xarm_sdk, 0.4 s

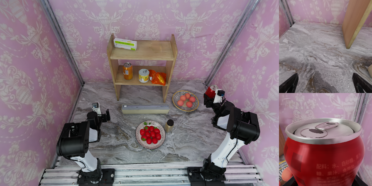R 458 -438 157, 100 6 -5, 6 -100 -1, 66. L 385 333 82, 93 3 -36, 5 -100 5, 94. Camera -135 73 885, 65 -1 -76, -2 -100 0
right.set_servo_cartesian([458.5, -438.0, 157.3, -169.7, -87.2, -6.8])
right.set_gripper_position(597)
left.set_servo_cartesian([384.6, 333.4, 81.5, 172.5, -68.6, 9.6])
left.set_gripper_position(850)

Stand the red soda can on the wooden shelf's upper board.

right.set_servo_cartesian([441.0, -353.5, 227.3, -162.1, -84.4, -9.7])
right.set_gripper_position(501)
left.set_servo_cartesian([384.7, 333.4, 81.6, 172.5, -68.7, 9.6])
